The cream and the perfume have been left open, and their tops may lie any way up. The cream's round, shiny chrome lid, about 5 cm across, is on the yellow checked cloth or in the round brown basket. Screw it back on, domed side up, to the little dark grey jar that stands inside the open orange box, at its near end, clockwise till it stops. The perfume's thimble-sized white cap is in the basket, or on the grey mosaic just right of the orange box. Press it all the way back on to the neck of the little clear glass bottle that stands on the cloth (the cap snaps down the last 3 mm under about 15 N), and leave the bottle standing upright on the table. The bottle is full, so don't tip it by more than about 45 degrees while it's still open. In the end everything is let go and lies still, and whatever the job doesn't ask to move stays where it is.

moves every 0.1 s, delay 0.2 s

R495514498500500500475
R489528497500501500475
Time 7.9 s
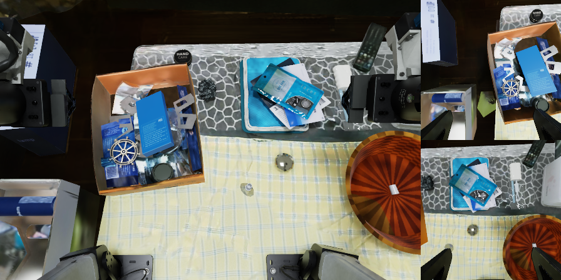C570 R569608307500589546600501500092 L432610307501589545600499500092

R485535494500502500488
R485533492500507500500
R486531492499512501500
R487532493498516501500
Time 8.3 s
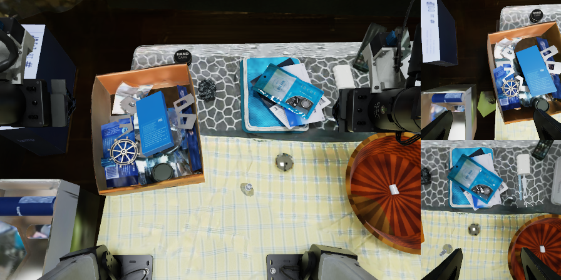C570 R565619306499590544600501501068 L432610307501589545600499500092

R489534494499519500500
R490534494501520500500
R491533493502520499500
R491532493503520499500
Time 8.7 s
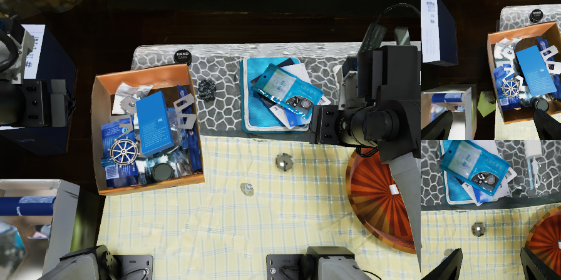C570 R559633304503592539600501491068 L432610307501589545600499500092

R491532495504521498500
R492532495505521498500
R492532496507521498500
R492533496508520498500
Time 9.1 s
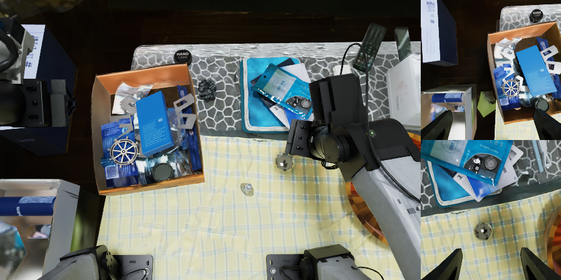C570 R554646302510592538597499477068 L432610307501589545600499500092

R493530496508519498500
R498521498506516498500
R501518500505513499500
R502517502505510499500
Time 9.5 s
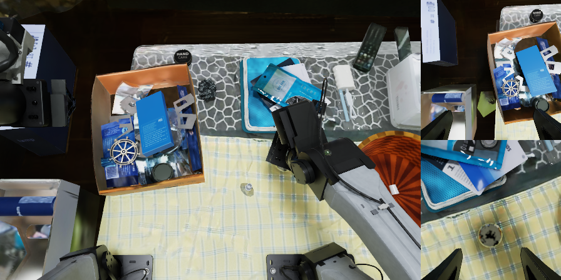C570 R549658300517590540593499463068 L432610307501589545600499500092

R501517500504507499500
R501515500503505498500
R501512500503504498500
R501509501503504498500
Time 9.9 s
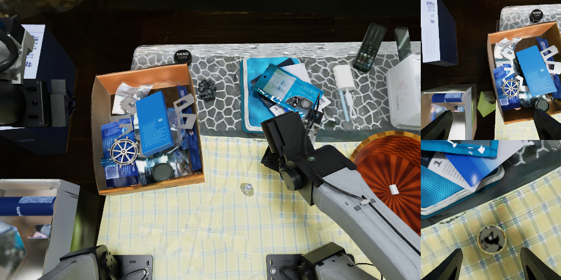C570 R548665300521589542590500456068 L432610307501589545600499500092

R501508501502504499500
R501507502503503499500
R501508501503503499500
R501507500502503498500
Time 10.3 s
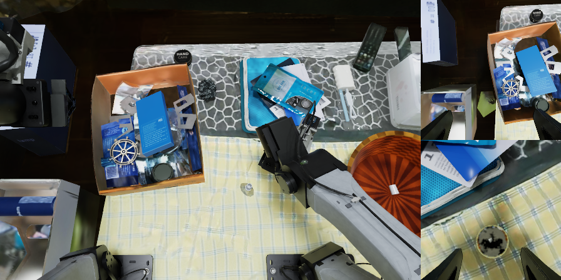C570 R548668299522588542589500454068 L432610307501589545600499500092

R501504501502503498500
R501501502502502499500
R501500502
R501500502
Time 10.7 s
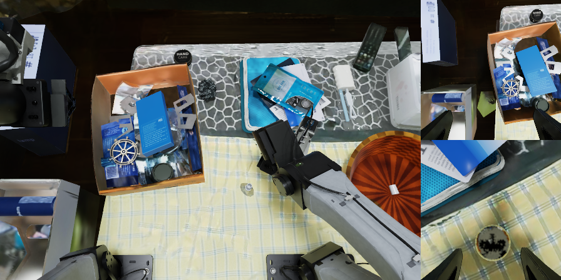C570 R548670299523588542588500453068 L432610307501589545600499500092

R502499502
R502499502
R501499501
R501499501
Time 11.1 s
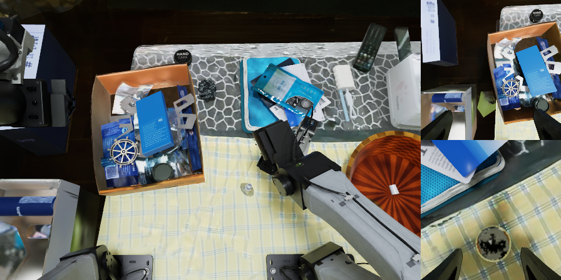C570 R548671299523587543588500452068 L432610307501589545600499500092

hold
hold
hold
hold
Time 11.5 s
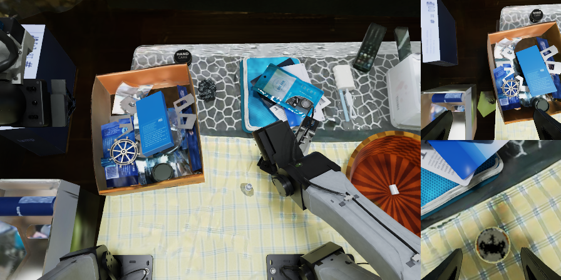C570 R548670300524587543587500452068 L432610307501589545600499500092

R501507501
R502514502501501500500
R503517500
R504516497
R503511498
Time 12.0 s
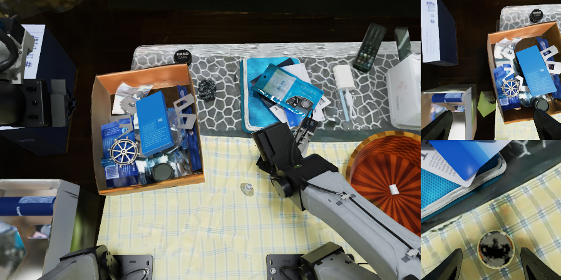C570 R548673300523586545587502451068 L432610307501589545600499500092

R502509499
R502506500
R502504500
R502502500
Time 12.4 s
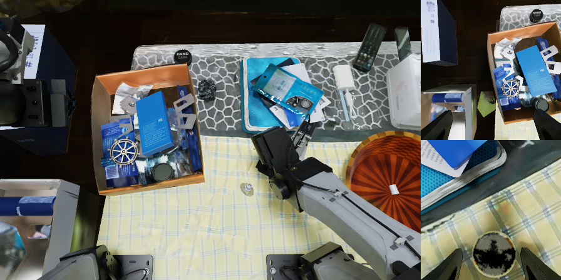C570 R548677300524586545587501451068 L432610307501589545600499500092

R502502500
R502501499500500500494
R502501499500500500494
R501501500500500500488
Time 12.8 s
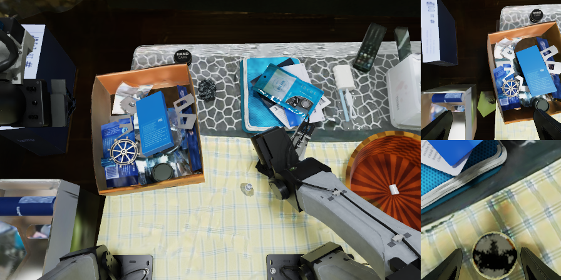C570 R548677300524586545587501451067 L432610307501589545600499500092

R500499501500500500488
R500499501500500500488
R500499501500500500488
R500499501500500500488
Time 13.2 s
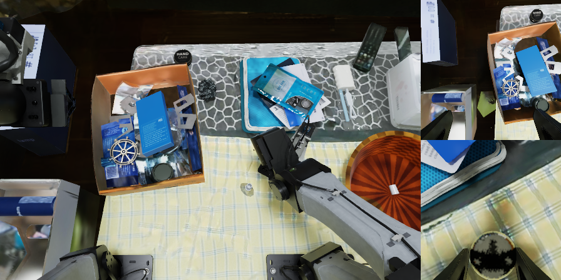C570 R548678300524586544587501451051 L432610307501589545600499500092

R500499501500500500488
R500499501500500500494
R500499501500500500494
R495486500496499507494 L510502498503503493494
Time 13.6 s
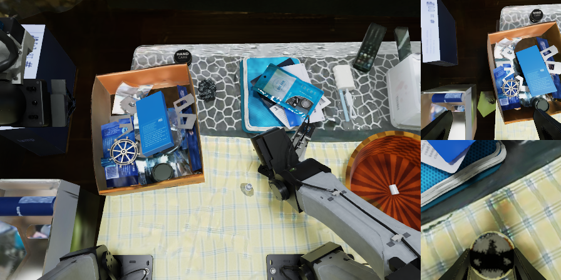C570 R548678300524586544587501451047 L432610307501589545600499500092

R490472500493499515504 L520504495505505486494
R475462505493498523500 L529503493508507481488
R460457511496496528500 L534499493511508478488
R465471508498496522500 L527495495509506483488
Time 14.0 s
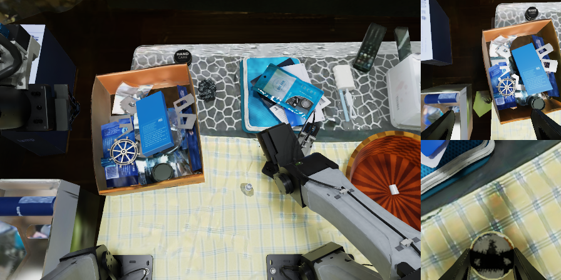C570 R549674297521591536586500449047 L434613306508589545600492498085

R464473504496497522500 L528495496509507482491
R463470501493497523500 L529497496509507480495
R469473505496499520500 L524497496507506483500
R466474505495499521500 L527495495508507482500
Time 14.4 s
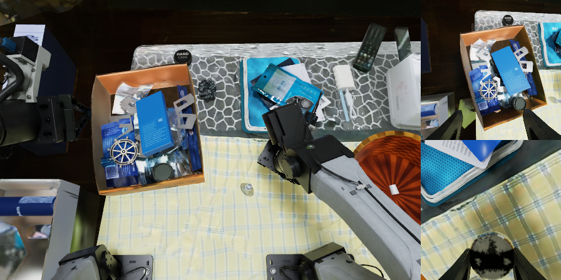C570 R541666298502596530586514451047 L442614304525582551597476491069

R464474499491499523500 L529495495510507480500
R469477501494499519500 L524496495507506484500
R467473502494499521500 L526494494508506482500
R464471500491499523500 L529495495509507480500
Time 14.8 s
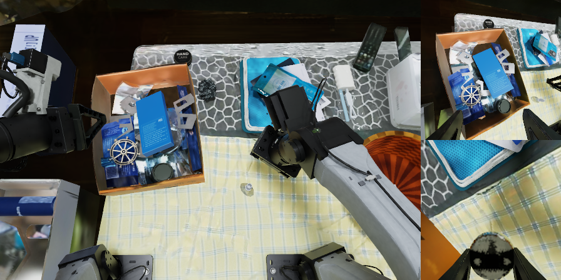C570 R532658299484596523583525451047 L449616302540574554591462485069

R470475501493500520500 L524495493506506483500
R467472501493499521500 L526494492506507481500
R464469499491499523500 L529494493509508479500
R469473501493499520500 L524495492506507483500
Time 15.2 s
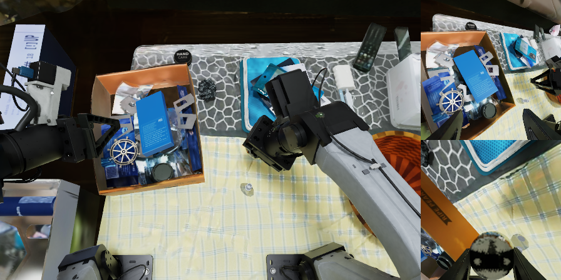C570 R525652299469594516579535449047 L455617301553563557583449478069

R467471500492499521500 L527494490505508481500
R465468498490499523500 L530494491507508479500
R470472499492500520500 L526496490505507483500
R468469498491499522500 L528496486503508481500
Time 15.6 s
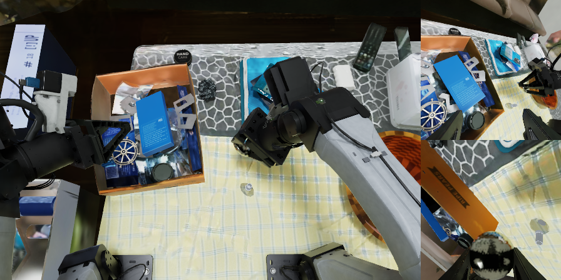C570 R517646299454588508573543447047 L461618300564549559574440469069

R464465497490499524500 L530495488505509479500
R470470498492499520500 L525498488501508482500
R468467497491498521500 L525499486497509481500
R464464497490497524500 L525498488500509481500
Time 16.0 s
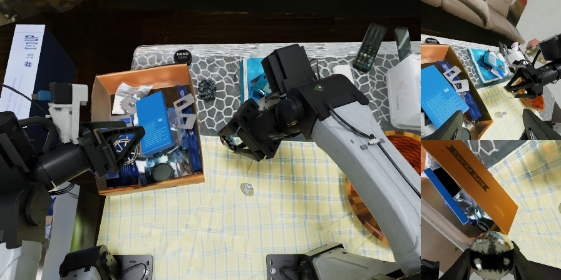C570 R509639299439579502564551443047 L469618299574531560562434458069

R470469497491498520500 L521499488498508485500
R469468495491497520500 L518501489494507486500
R469467496492497520500 L516498494498506488500
R468466497492497521500 L516499494499506488500
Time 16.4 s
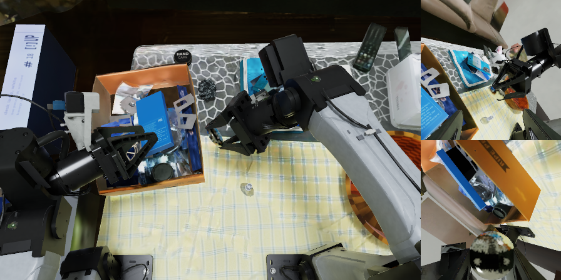C570 R502633300427568496555556438047 L475618297581517556548427451069

R476473495493497516500 L512501494496505491500
R479475494493497514500 L509501495495504493500
R480476495494497513500 L508498498498503494500
R481476496495497513500 L508499499499503495500
